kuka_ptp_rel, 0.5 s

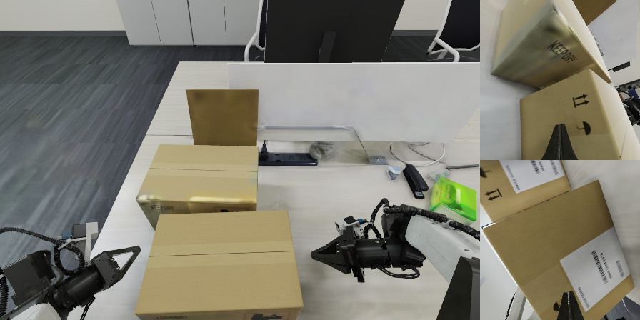R joints -18 95 58 -69 -62 1, 267 -162 130, 15 88 -45, -39 -37 -84, 0. L joints 43 65 26 -18 71 0, 261 253 136, 77 -58 -28, -16 -59 79, 0. Camera 4 -4 693, 71 3 -71, 3 -100 -1

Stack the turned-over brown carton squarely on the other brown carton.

R: PTP_REL {A1 0.14, A2 0.15, A3 0.22, A4 -0.13, A5 0.18, A6 0.02}
L: PTP_REL {A1 -0.03, A2 -0.02, A3 -0.01, A4 -0.11, A5 -0.08, A6 0.04}
